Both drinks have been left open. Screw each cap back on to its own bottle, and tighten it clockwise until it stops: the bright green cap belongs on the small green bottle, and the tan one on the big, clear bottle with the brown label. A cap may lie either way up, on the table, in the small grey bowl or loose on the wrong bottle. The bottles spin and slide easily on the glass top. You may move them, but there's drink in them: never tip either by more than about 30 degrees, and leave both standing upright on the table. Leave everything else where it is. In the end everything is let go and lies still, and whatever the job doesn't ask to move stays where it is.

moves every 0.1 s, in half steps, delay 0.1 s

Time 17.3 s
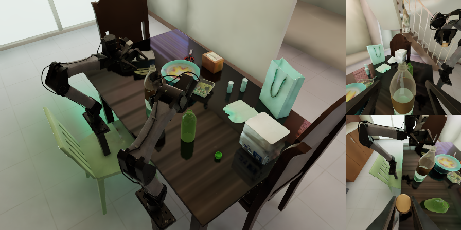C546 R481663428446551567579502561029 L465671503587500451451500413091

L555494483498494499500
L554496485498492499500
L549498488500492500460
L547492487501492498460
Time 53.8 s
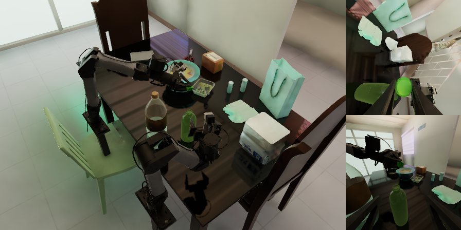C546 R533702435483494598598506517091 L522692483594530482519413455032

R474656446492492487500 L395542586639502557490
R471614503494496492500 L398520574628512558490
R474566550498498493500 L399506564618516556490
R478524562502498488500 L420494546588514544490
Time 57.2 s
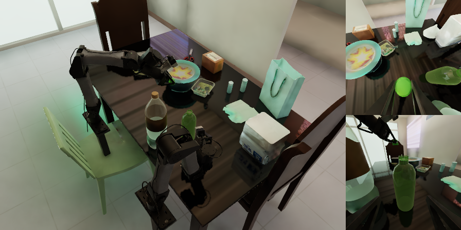C546 R525726439476501597597503524091 L502696499574562524531500405032

R495500551500506500500 L503504499
R497498550500506500500 L503504499
R500498549499508502500
R500498547499508502500
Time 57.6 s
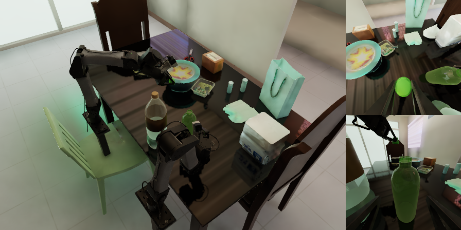C546 R523726448475501597597501525091 L502696499574563524531500405032

R499500544499506504500
R500502542498506506500
R501502539498506506500
R500504536497506508500
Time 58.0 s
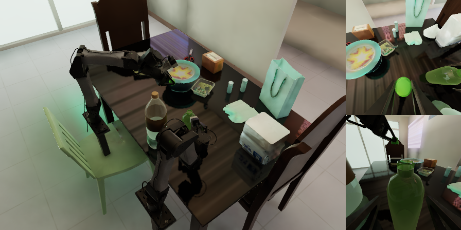C546 R522725454476501597597499524091 L502696499574563524531500405032

R498504529497504508500
R500504523497504508500
R502504513498504506500
R504504508498504506500
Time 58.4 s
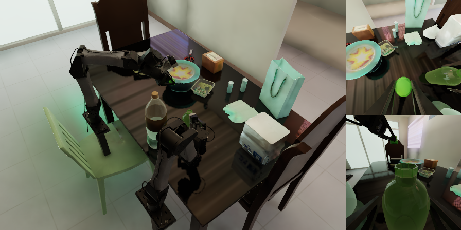C546 R520725458476501597597500524091 L502696499574562524531500405032

R505504504498502506500
R503502503498502506500
R503500503
R501500503
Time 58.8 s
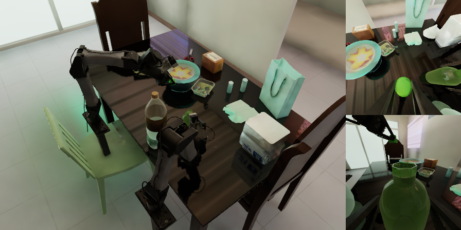C546 R521726459477501597597500523091 L502696499574562524531500405032

R501500503499502504460
R501500503499500504460
R499502502499500502476
R499500502499500502475
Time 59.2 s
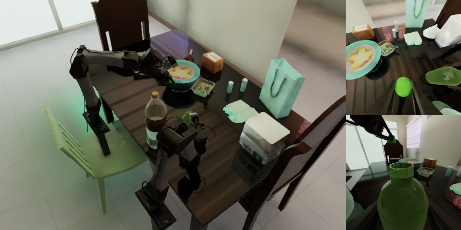C546 R521726459477501597597502523075 L502696499574562524531500405032

R499502502499500502475
R498496499497500503490
R498490499
R498474499
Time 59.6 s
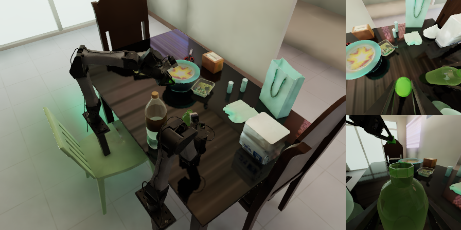C546 R521726459478501597597502522075 L502696499574563524531500405032

R498456499
R497446497
R496434499504498495490
R500440500508500490490
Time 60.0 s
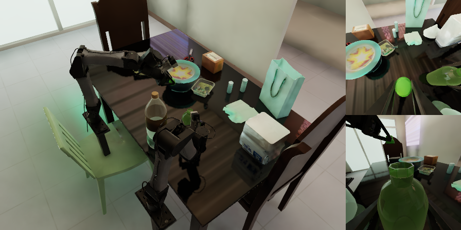C546 R521723459477504597597506522073 L502696499574563524531500405032

R501464498505500493479
R501518492492502506489
R499534491488502509500
R499528491492502506500
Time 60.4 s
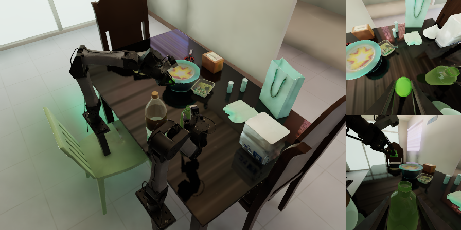C546 R521714461477498597597499523050 L502696499574563524531500405032

R499526491492502506500
R499526491492502506500
R498526493492500506500
R496524492492500506500
R498522495492500506500
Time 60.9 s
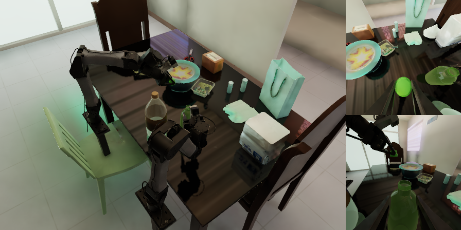C546 R521714460477498597597499523050 L502696499574563524531500405032

R498522495492500506500
R498522495492500506540
R498522495494500506540
R499510497497500501524
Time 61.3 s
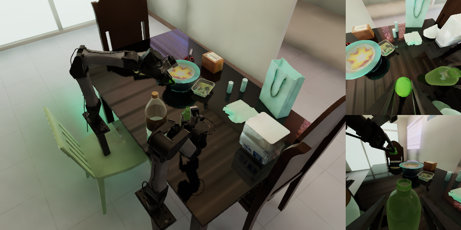C546 R520717460477502597597504523078 L502696499574563524531500405032

R504490501504500495500
R504486501506500494500
R504484501506500494500
R504484501506500494500
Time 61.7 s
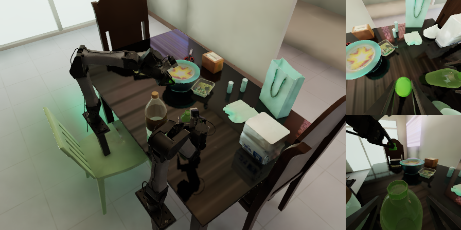C546 R520719459476503597597506523091 L502696499574563524531500405032

R504484501506500494500
R504492501507500492500
R503500503510500491500
R501518503507500492500
R499530502506500494500
R496530501503500497500
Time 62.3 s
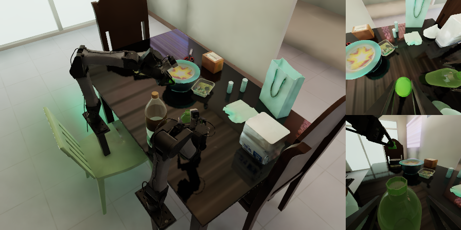C546 R521721460477502597597504523091 L502696499574563524531500405032

R494526498
R492514497
R492506497
R492500497
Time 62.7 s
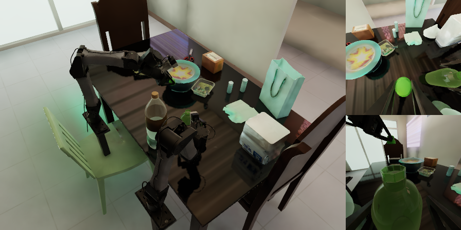C546 R521725460477502597597503523091 L502696499574563524531500405032

R492502497
R492504497
R492504497
R494504498
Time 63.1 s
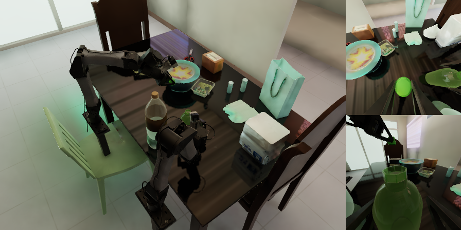C546 R521725460477501597597502523091 L502696499574563524531500405032

hold
hold
hold
hold
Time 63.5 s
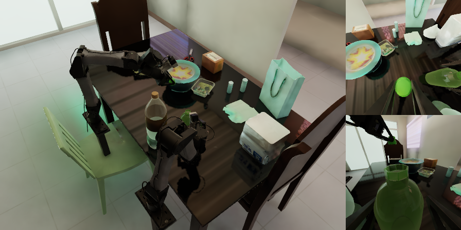C546 R521725460477501597597502523091 L502696499574563524531500405032

R497502501
R493502502
R491504501
R489504502
R490502503
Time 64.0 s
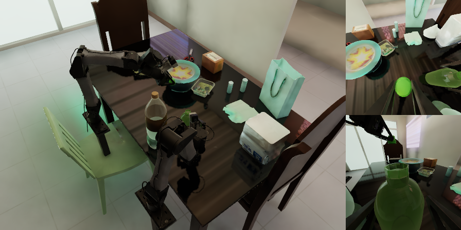C546 R520726459478501597597502522091 L502696499574563524531500405032

R493500502
R495498502
R495498502
R495498502499498502460
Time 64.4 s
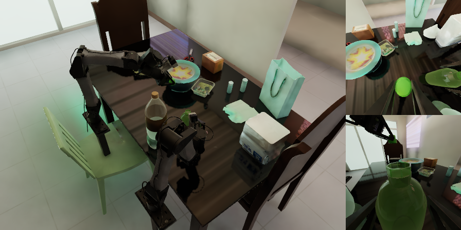C546 R520726460478501597597502522091 L502696499574563524531500405032

R497498501499498502460
R498500499499500502477
R498500499499500502478
R498500499499500502478
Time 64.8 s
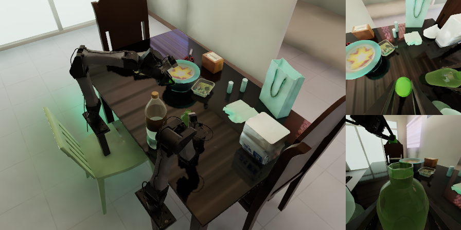C546 R519726460477501597597502523073 L502696499574563524531500405032

hold
R498494499
R498488499497500503490
R498472499
R500454500
R500442500
R501434503506500496490
